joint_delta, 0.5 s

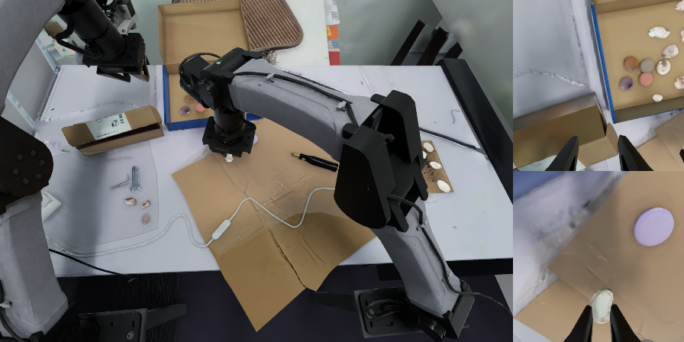R joints 44 141 126 -71 0 57, 356 32 46, 4 5 -100, -24 -97 -6, 18. L joints -9 134 139 -80 3 -4, 499 227 155, 23 -7 -97, -11 -99 5, 39. Camera 61 7 564, 42 -6 -90, -7 -100 3

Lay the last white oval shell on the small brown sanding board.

R501495583376507501498 L500500500500500500499
